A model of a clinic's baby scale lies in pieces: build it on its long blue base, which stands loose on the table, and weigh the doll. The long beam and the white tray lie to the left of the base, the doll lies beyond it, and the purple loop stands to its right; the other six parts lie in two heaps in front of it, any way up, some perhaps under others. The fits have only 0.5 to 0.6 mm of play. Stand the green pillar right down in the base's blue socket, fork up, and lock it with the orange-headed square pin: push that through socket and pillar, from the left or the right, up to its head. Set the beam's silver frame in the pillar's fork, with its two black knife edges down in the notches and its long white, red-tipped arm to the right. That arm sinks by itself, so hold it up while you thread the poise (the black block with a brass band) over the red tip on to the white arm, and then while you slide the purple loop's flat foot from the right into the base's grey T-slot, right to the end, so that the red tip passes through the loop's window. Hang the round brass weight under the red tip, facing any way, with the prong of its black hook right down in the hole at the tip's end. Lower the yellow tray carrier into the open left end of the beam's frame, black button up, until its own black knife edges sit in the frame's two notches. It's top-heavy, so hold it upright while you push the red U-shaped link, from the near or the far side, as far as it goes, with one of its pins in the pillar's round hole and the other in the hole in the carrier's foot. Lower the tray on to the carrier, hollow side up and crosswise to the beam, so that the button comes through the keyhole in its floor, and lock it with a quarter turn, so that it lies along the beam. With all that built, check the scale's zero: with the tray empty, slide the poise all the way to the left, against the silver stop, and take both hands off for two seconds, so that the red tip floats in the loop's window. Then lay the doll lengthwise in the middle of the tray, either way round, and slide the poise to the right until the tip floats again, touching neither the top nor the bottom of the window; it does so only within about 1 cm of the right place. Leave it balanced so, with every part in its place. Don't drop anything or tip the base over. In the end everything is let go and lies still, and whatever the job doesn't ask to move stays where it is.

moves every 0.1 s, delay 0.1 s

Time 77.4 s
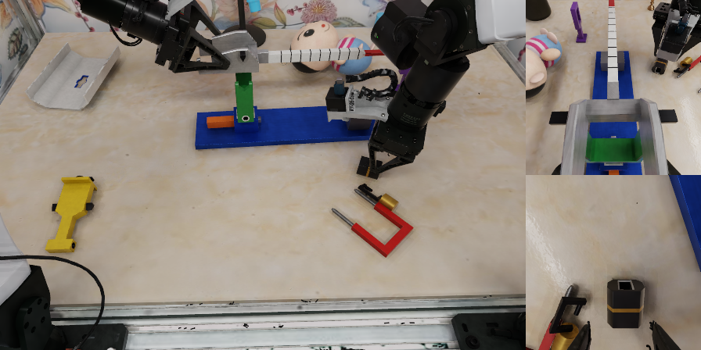C551 R543610350481598506536501593046 L484577377587550506508499400055

R502518503 L499514501
R501519500 L500513501
R500519499 L500513501
R500518498 L500513501
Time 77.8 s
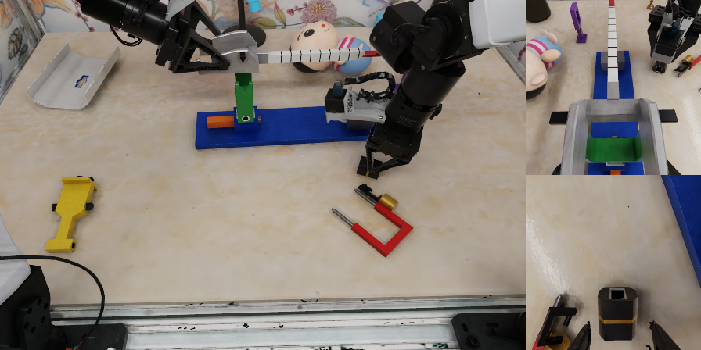C551 R543613351481598507537501593046 L485577377587550506507501400055

R499518499 L500513501
R499518498 L500512500
R499517498 L500510500
R500513497 L500506500
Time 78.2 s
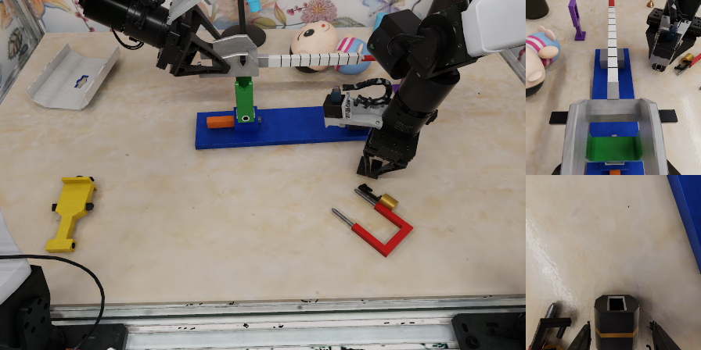C551 R543616352481598507537500593046 L485580377586550505506498400055

R500511497 L500502500
R501509497
R501509496
R501509496497500499500
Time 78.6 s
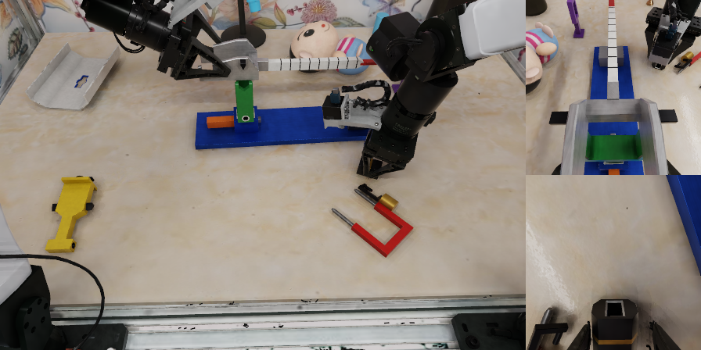C551 R543616352481598508537500593046 L485581378586550505506498400055

R501509496497500499500
R501508496
R501505497
R500502499
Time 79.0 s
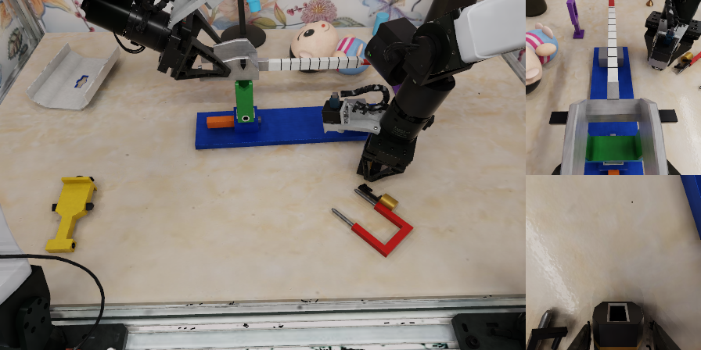C551 R543619351482598505537502593046 L485581377587550504506498400055

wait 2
L499503500
L499506500
L498508501
L498507502
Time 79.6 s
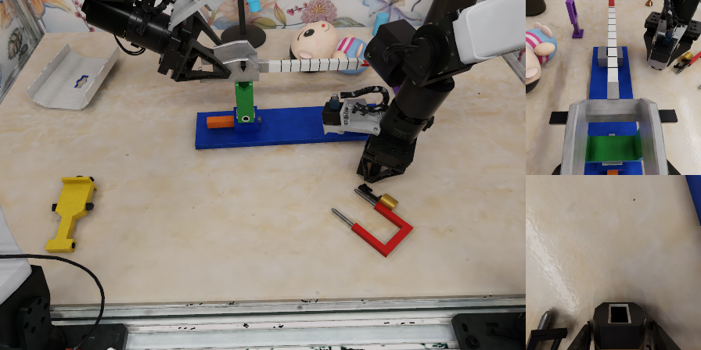C551 R543619351482598505537502593046 L485581377587549504506498400055

L498506501
L498505501
L498504501
L498503501
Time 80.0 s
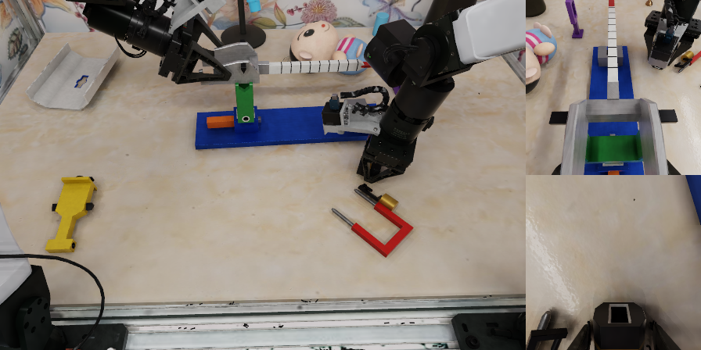C551 R543619351482598505537502593046 L485582377587549504506498400055

L498503501
L498503501
L498502501
L498501501
L499501500
hold
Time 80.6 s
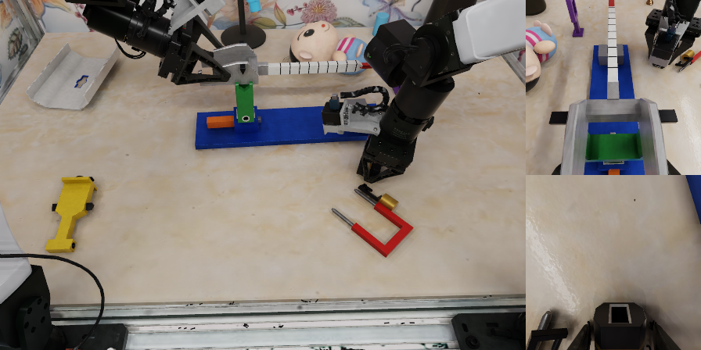C551 R543619351482598505537502593046 L484583377587549504506498400055

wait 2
L500507500
L501512500
L501516500
L502515501
L502513501
L502512501
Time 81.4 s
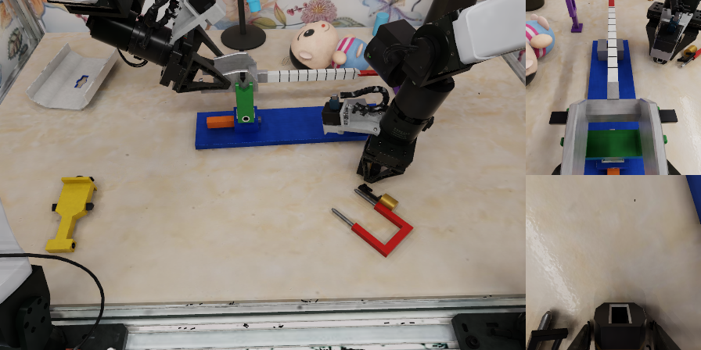C551 R543619351482598505537502593046 L484588377587549505506498400055

L502509501
L502509501
L502509501
L502509500
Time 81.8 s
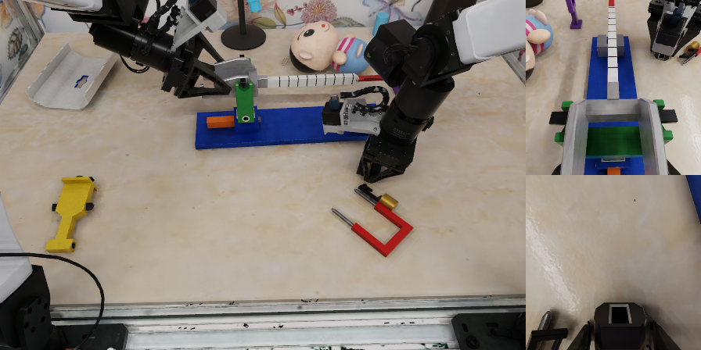C551 R543619351482598505537502593046 L484590377587549504506498400055

L502506500
L502504500
L502502500
L502502500
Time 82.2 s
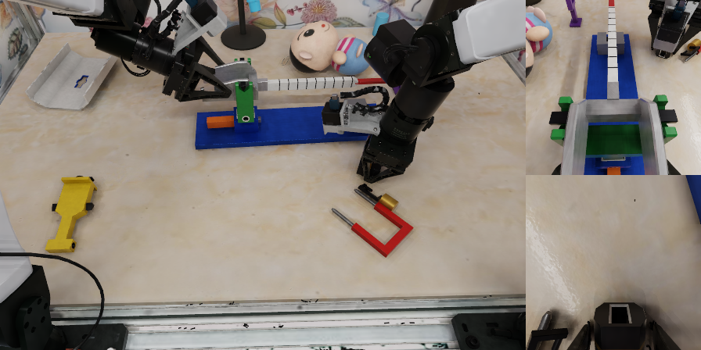C551 R543619351482598505537502593046 L484591378587549505506499400055

L502502500
L502502500
L502502500
L502502501
L501502501
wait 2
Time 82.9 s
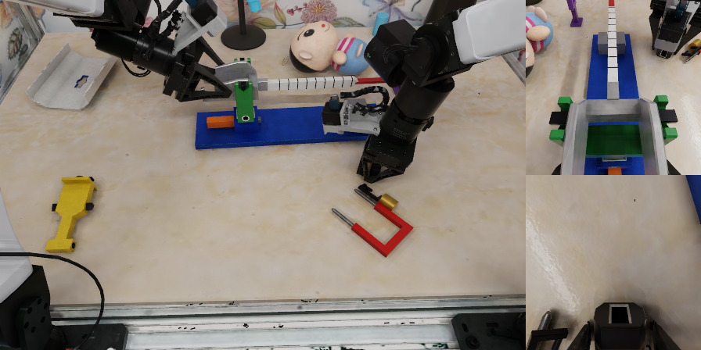C551 R543619351482598505537502593046 L484591378587549505507498400055

hold
R500500500500500500472
R500500500500500500472
R500500500500500500484
